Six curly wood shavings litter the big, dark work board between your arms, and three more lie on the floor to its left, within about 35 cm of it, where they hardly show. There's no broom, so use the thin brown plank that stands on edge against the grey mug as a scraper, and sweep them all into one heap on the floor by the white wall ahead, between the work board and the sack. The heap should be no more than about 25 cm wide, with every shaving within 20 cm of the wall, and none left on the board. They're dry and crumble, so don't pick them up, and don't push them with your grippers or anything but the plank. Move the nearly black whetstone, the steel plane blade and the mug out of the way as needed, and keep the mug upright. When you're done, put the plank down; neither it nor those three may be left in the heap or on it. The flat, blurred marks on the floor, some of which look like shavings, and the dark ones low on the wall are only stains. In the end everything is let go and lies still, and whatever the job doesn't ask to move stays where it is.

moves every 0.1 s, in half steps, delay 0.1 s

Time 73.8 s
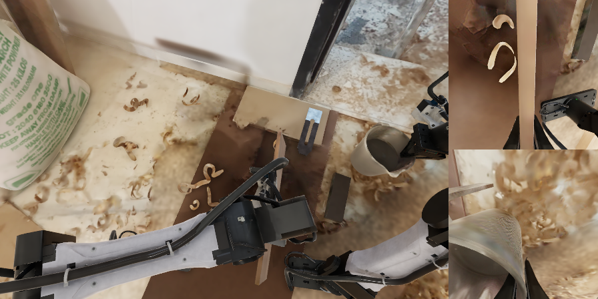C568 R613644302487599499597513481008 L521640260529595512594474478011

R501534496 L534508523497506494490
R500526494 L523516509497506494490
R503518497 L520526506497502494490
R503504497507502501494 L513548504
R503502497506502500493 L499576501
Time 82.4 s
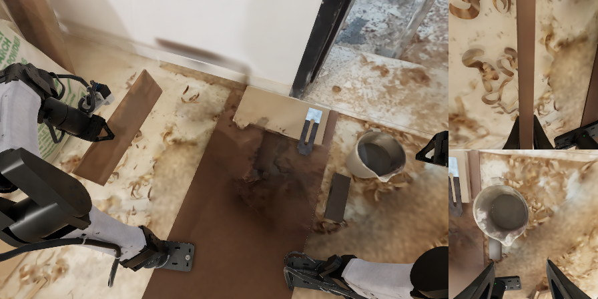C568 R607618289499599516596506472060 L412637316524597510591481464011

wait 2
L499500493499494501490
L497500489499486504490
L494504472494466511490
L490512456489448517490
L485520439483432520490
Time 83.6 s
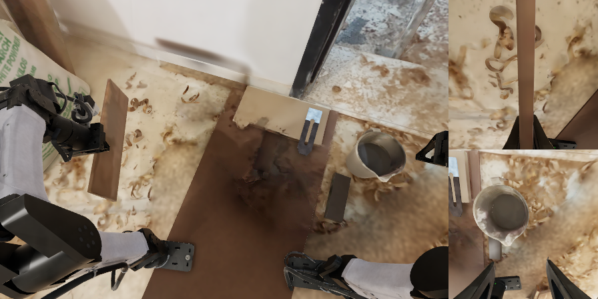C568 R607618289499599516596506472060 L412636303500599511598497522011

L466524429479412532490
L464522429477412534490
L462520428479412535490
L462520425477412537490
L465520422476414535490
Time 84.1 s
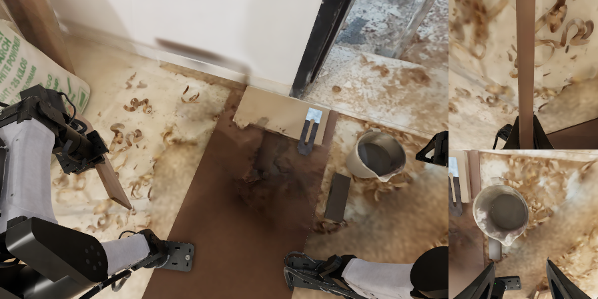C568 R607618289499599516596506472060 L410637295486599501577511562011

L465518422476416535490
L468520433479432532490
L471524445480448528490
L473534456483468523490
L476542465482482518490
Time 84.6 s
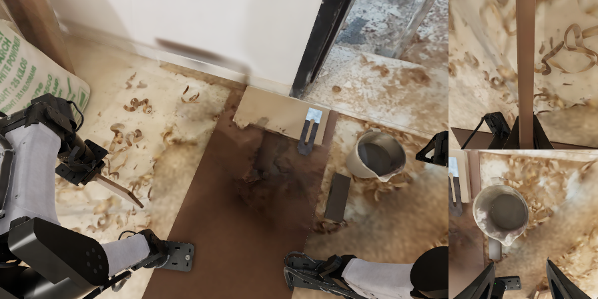C568 R607618289499599516596506472060 L408639288478597487544522587011

L478562469482490515490
L477576472483494514490
L480572469482496513490
L483560466479498510490
L482542467479498510490
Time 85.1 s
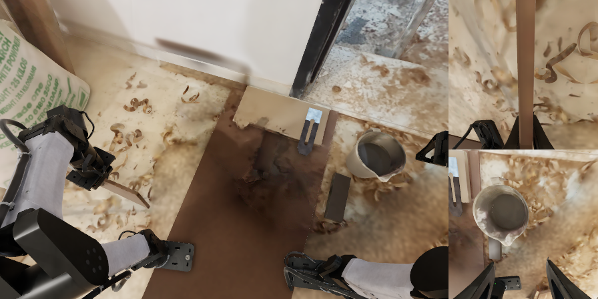C568 R607618289499599516596506472060 L408649287476596487538522590011

L480530469479498510490
L483526469479498510490
L483526469479498510490
L483526469479498510490
L483526469479498510490
L487520470480498508490
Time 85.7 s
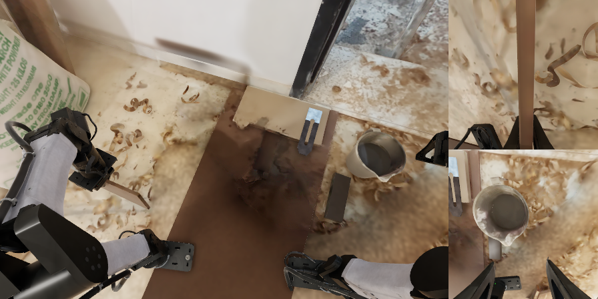C568 R607618289499599516596506472060 L407651287474596485538524589011

L492514477486498506490
L494508486492498503490
L499504493
L499504493
L497502494
L497502494
L499502496
L497502497
L497504497
L497502497
L499502496
L499502496
L499504496
L499502496
L503504506
L507508516
L515508538
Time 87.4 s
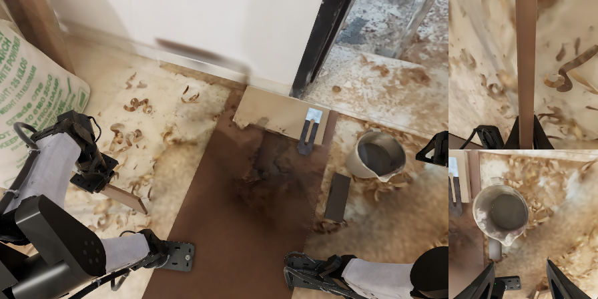C568 R607618289499599516596506472060 L406653285471593479537531588011

L525506557
L534506577504498496490
L541502595513498493490
L548500613520498489490
L555496623526496486490
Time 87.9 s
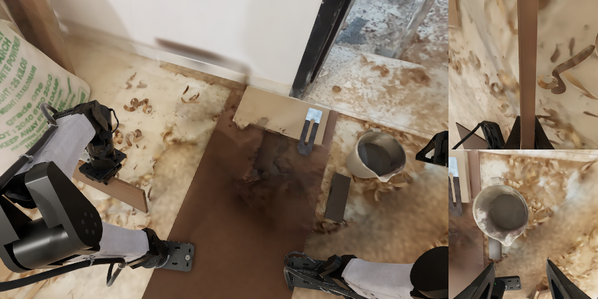C568 R607618289499599516596506472060 L408654290465588468536544582011

L559496625527494485490
L562496622526492483490
L563496620526492483490
L562496619526492483490
L563496618524492482490
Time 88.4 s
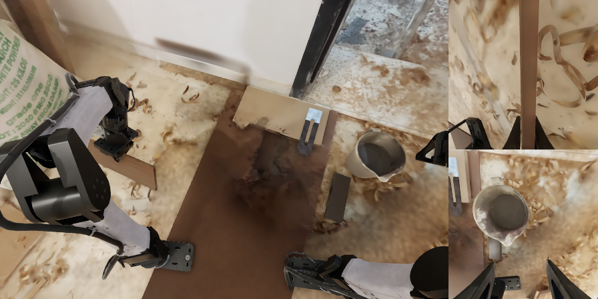C568 R607618289499599516596506472060 L414654309464588470537543583011

L563496615523492483490
L565496613521492482490
L567496613520494483490
L567496611520494483490
L569496609520494483490
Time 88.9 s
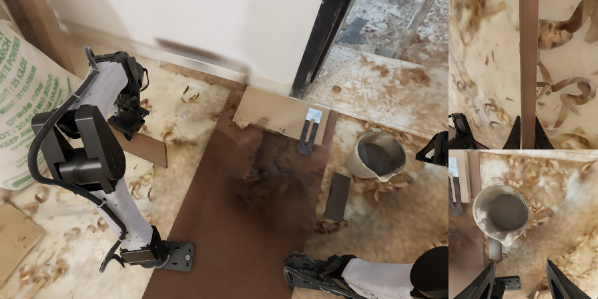C568 R607618289499599516596506472060 L420654325464589472536541584011

L567496608521494482490
L566496609521494482490
L569494612530496476490
L572492612537496475490
L576492619545498469490
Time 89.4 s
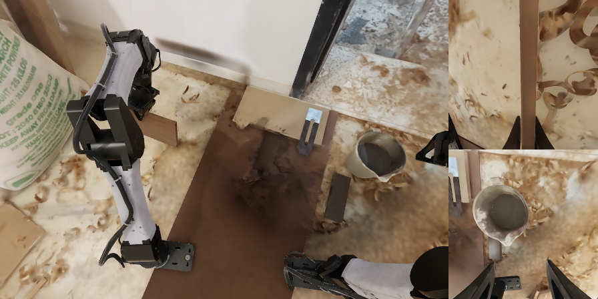C568 R607618289499599516596506472060 L427653342466591477536535587011

L580492621550498468490
L583494623552500465490
L586496623551502463490
L579498605544502465490
L573500585535504468490
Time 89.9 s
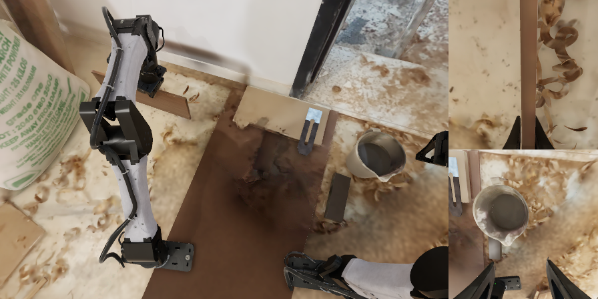C568 R607618289499599516596506472060 L435652365475597508536502593011

L562500554523506472490
L554500534513506476490
L548500523507508479490
L547502521507508479490
L545502520506510480490
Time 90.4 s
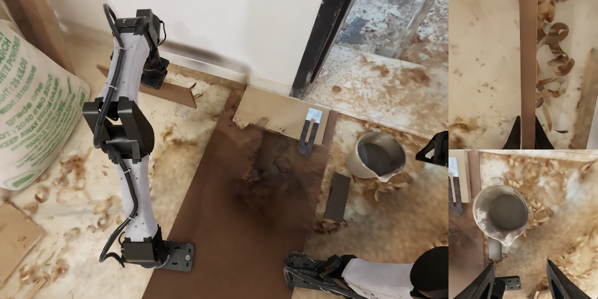C568 R607618289499599516596506472060 L437652370478597514535494594011

L547502519506510480490
L544502516504510482490
L538502510503508483490
L531502506501508484490
L525502503501506487490
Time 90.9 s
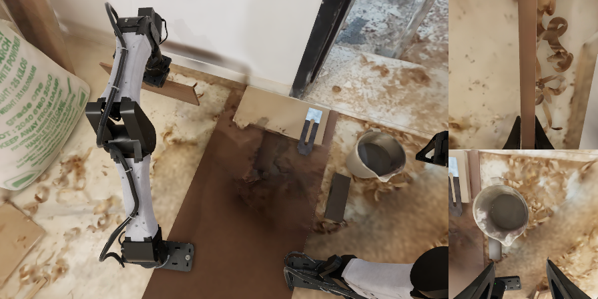C568 R607618289499599516596506471060 L440652372482597517536490593011

L520502500499506490490
L517502497499504493490
L510502496
L506502494
L506502494
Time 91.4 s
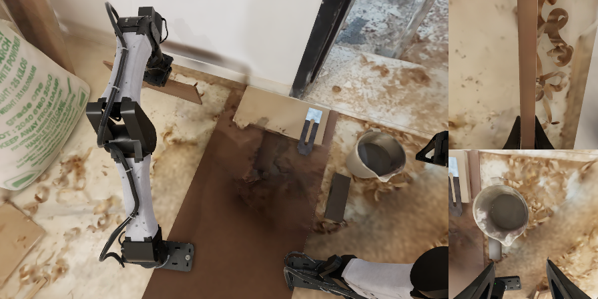C568 R607618289499599516596506471060 L442652373486597518537488592011

L506502494
L503502494
L503502494
L503502494
L503500494
L503502494
L503500494
L503502494
L503500494
L501494490
L499488484
L493468470
L486450455
L478430441499500501490
L465410433500498506490
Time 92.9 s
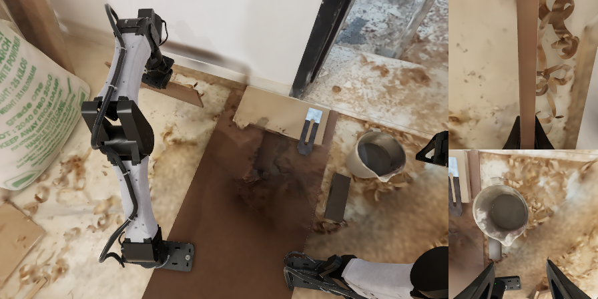C568 R607618289499599516596506471060 L444652369490598516540489591011

L452394412500506511490
L442384391500512517490
L451390394506530523490
L459400408513544524490
L472420426517556523490
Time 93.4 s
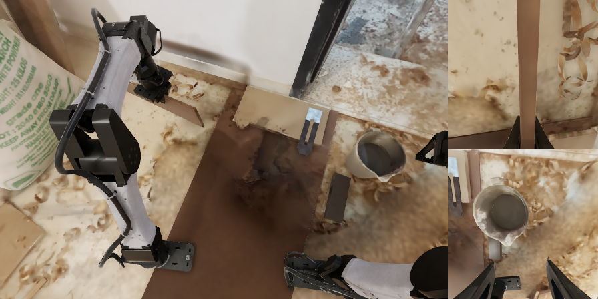C568 R607618289499599516596506471060 L447643348498600507552495585011

L482434439520564520490
L493442445520570517490
L500444446521574516490
L503448458523576511490
L504452465523576511490
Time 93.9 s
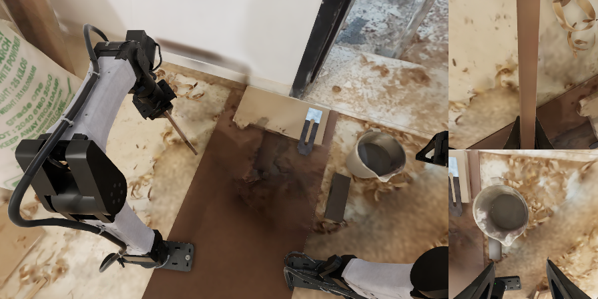C568 R607618289499599516596506471060 L453640333506599511584489554011

L506460480523574509490
L509466492523574506490
L510470504523576500490
L513474513523576497490
L514480517520574497490
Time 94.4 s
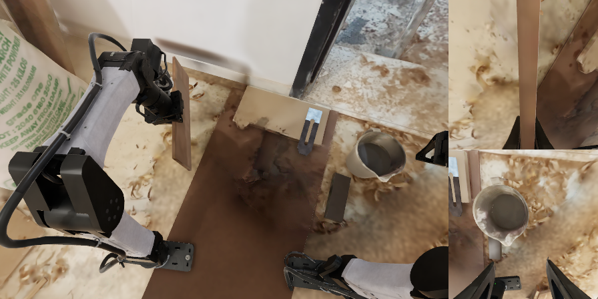C568 R607618289499599516596506471060 L461640328522597509597478506011

L514488520517572497490
L504492524517556500490
L494488525520540503490
L482492524518522507490
L473502524517510511490
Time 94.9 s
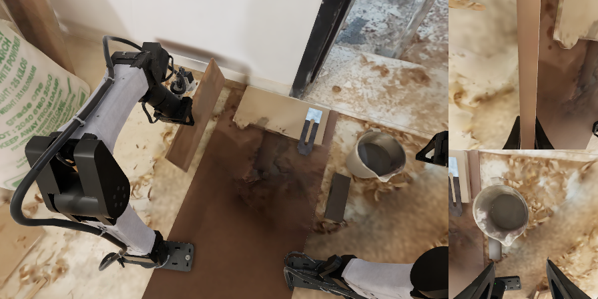C568 R607618289499599516596506471060 L468643328534594501589468469011

L469526522514502511490
L467548513510498513490
L466546506506496514490
L465532507504496516490
L465508513507494516490
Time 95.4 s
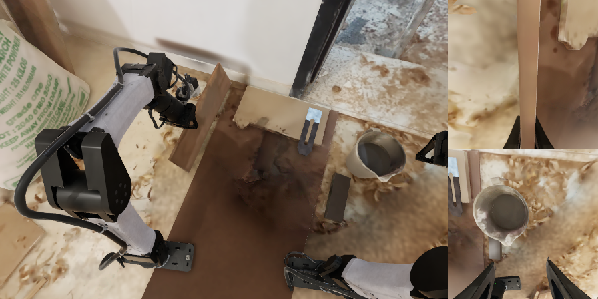C568 R607618289499599516596506471060 L469652329536593503587467463011

L465500513508494514490
L465500513507494516490
L462498513507494516490
L462498513507494516490
L462496513507494516490
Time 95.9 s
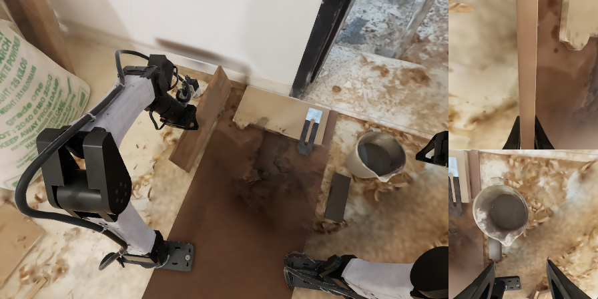C568 R607618289499599516596506471060 L469653329537593503587467463011

L463498511507496516490
L467498510507496516490
L470496510507496516490
L470496510506496514490
L472496508506498514490
L475498508504498513490
L480498506503498508490
L486498503500498506490
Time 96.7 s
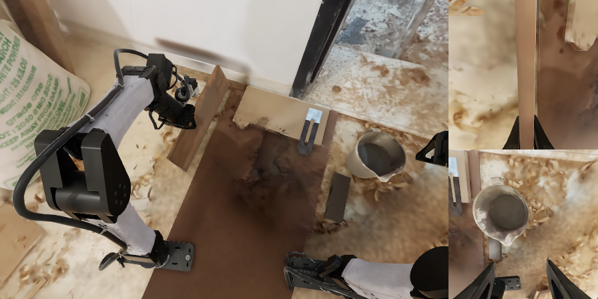C568 R607618289499599516596506471060 L467653330533594506588472462011

L490498501
L493498501
L496498501
hold
hold
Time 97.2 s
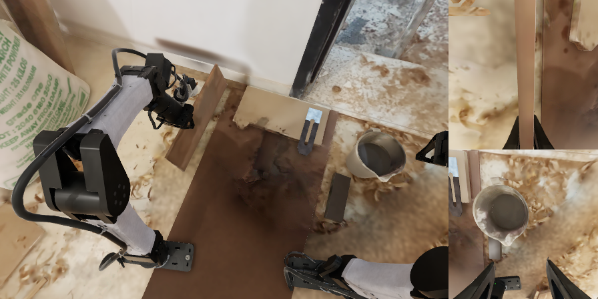C568 R607618289499599516596506471060 L465653330531595506589474462011

hold
L504498499
L506500500
L506500500
L508500500
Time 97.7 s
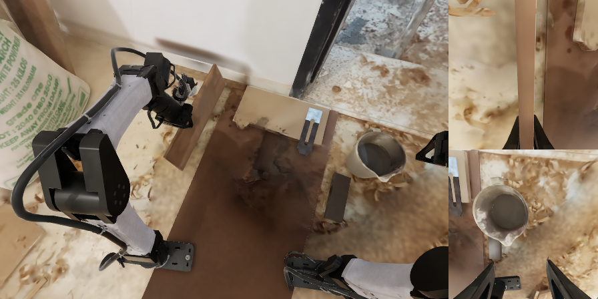C568 R607618289499599516596506471060 L464653331529595507589475463011

L508500500
L508500500
L496502504
L484504510500504497490
L462504521500508497490
L448504527500514497490
L438504534501518496490
L436504532503520497490
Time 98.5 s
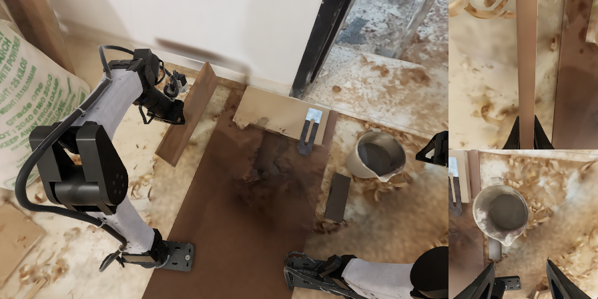C568 R607618289499599516596506471060 L456653335529596506589475463011

L436504535503522497490
L436502535504524499490
L435502537506522500490
L435500534507522501490
L433500535508520503490
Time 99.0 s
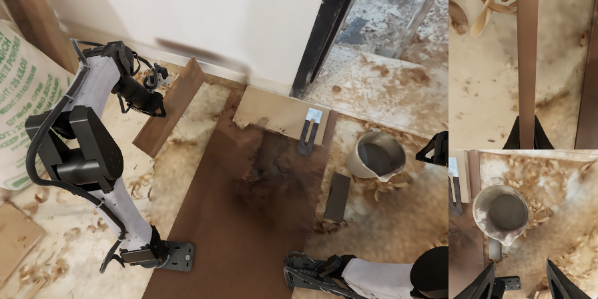C568 R607618289499599516596506471060 L440653342528596503587476456011

L433500535510518504490
L435498537510518507490
L433498535510518507490
L435496537510518507490
L435496537511516506490
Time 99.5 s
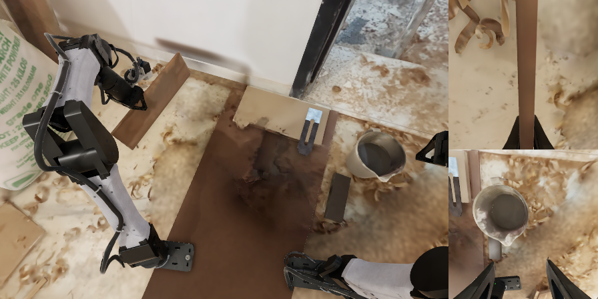C568 R607618289499599516596506471060 L422652349522597506585484450011

L436496538511516506490
L438496537508516506490
L453498530507516504490
L470502524507514501490
L491500514507512499490
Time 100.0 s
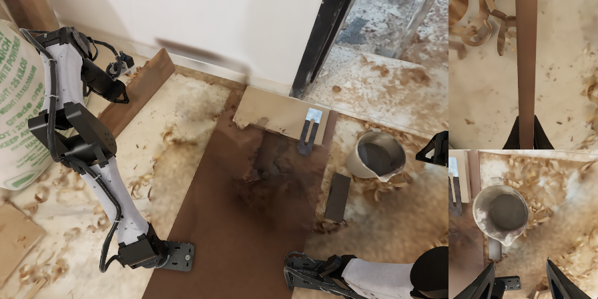C568 R607618289499599516596506471060 L408652355516598508583491446011

L507498510506510497490
L517488503504508496490
L524478499504506496490
L534456492506506497490
L545434483506506497490
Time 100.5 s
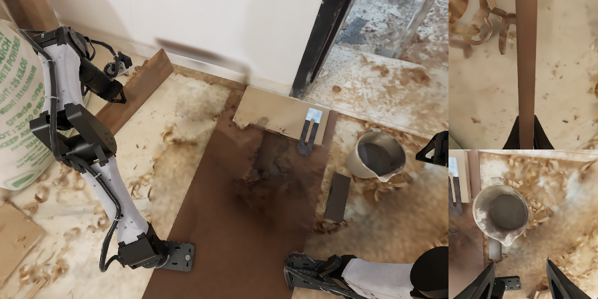C568 R607618289499599516596506471060 L407652355515598508583492445011

L561414471507506499490
L571398464508504497490
L605414438506502489490
L628438416502498479490
L648466393494494469490
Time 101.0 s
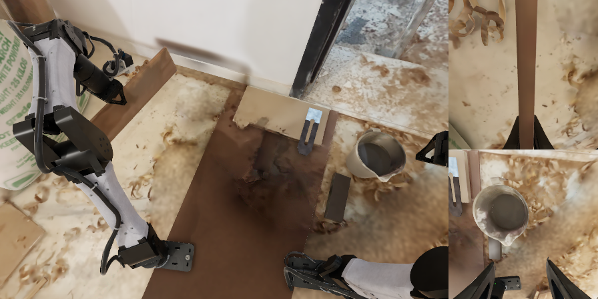C568 R607618289499599516596506472060 L415641345515599505583490445011

L659480388493490462490
L666488380492488458490
L669488380492488455490
L667488379492486452490
L667488379490486450490
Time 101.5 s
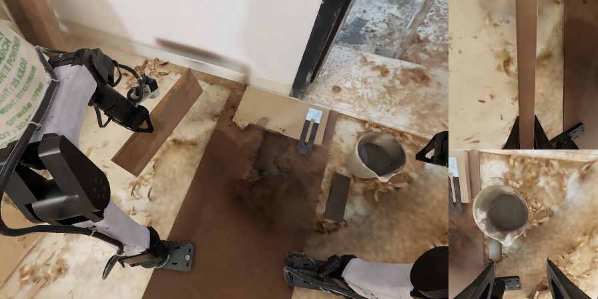C568 R607618289499599516596506472060 L441641320531595497583471452011

L667490376489484449490
L667490373487484450490
L666490369483484449490
L666490366482482448490
L659496371478482446490
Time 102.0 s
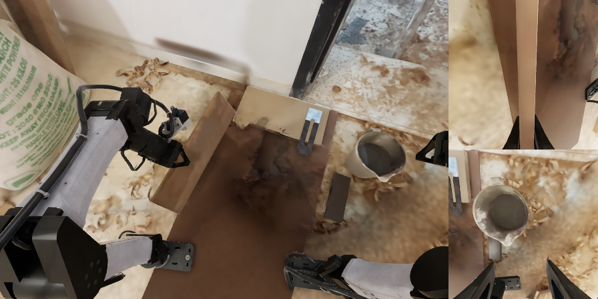C568 R607618289499599516596506472060 L472643292552585495578450461011

L653500371473484448490
L639516382468486450490
L626530389463490455490
L599544404459492464490
L577552413461496472490
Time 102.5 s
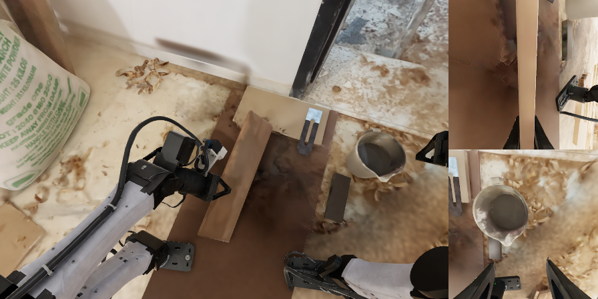C568 R607618289499599516596506472060 L496649277571570497565433465011

L544544434466498480490
L520538446470502490490
L507526456477504494490
L507512465487508493490
L506506466493512493490
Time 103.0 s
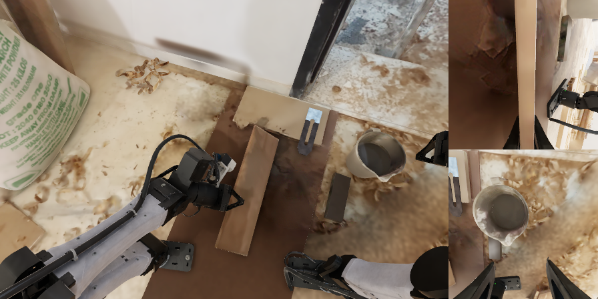C568 R607618289499599516596506472060 L503656272576564493562424479011

L507502468496512493490
L509502469497512492490
L507502470497512492490
L503502475497510494490
L501500482499508496490
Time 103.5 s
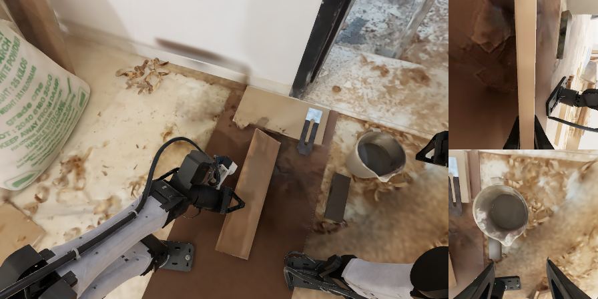C568 R607618289499599516596506472060 L504657269577563490560423479011

L501500487500506497490
L500498492
L500498497
hold
hold
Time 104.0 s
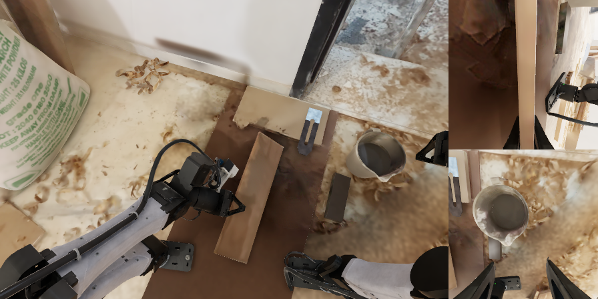C568 R607618289499599516596506472060 L504657268578562488559422478011

hold
L501498501500500500506
L500498503
L499498501500500500516
L499500501500500500515
L497502503500500500532
L496504504499498501523
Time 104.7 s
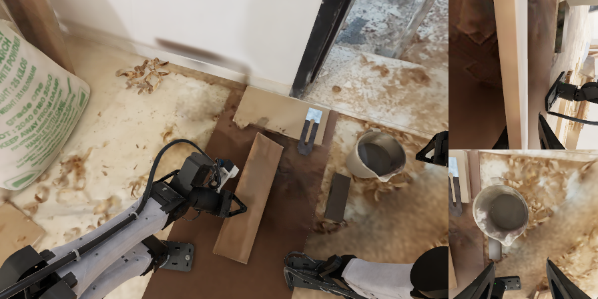C568 R607618289499599516596506472060 L504657267578561487558422477031

L494506506499498501531
L491506506499498501521
L483508508497498503523
L474510514497496503513
L465508521500496503510
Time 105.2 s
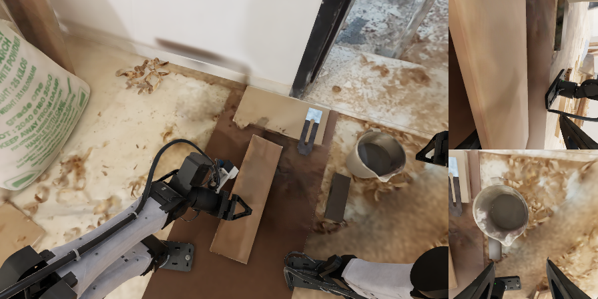C568 R607618289499599516596506472060 L502657267578561486557421477081

L459506527
L455500531
L455488537508500500500
L459460541518502510500
L460440539525500523500
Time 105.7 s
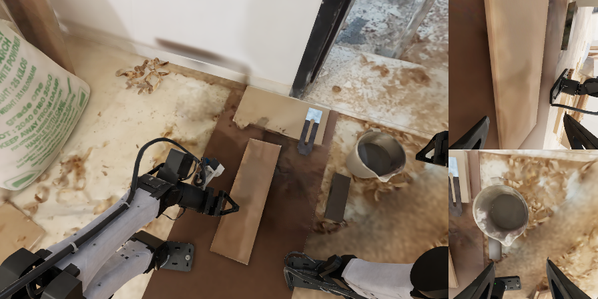C568 R607618289499599516596506472060 L493657269577563485560422482084

L463414545537498534500
L459404549542494545500
L456406546539490551500
L455414545535488555500
L459438541528486548500
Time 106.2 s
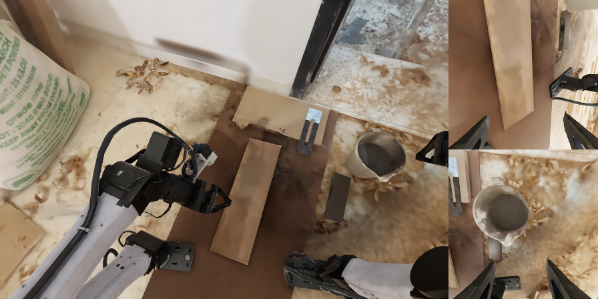C568 R607618289499599516596506472060 L488637272564577496572439467084

L463460539522484540500
L470486530513484527500
L477496525508486520500
L483500520506488514500
L486498517503490511500
